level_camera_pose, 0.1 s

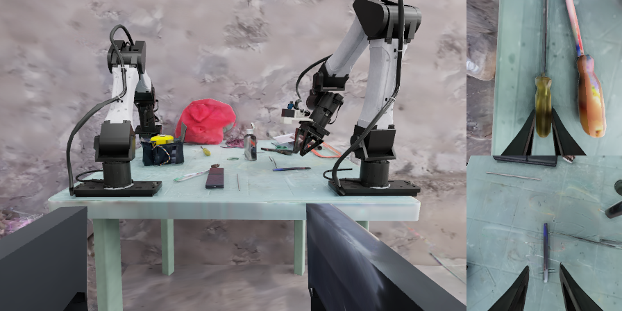R 206 173 858, -52 84 -11, -19 2 98, 41. L -348 219 1167, -4 94 35, 99 0 11, 22. Camera 236, 0 21 98, 100 0 0
R551543465448584489481502598041 L413555542496594535599500511022

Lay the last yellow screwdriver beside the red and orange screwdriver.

L412555542496594535599500511001
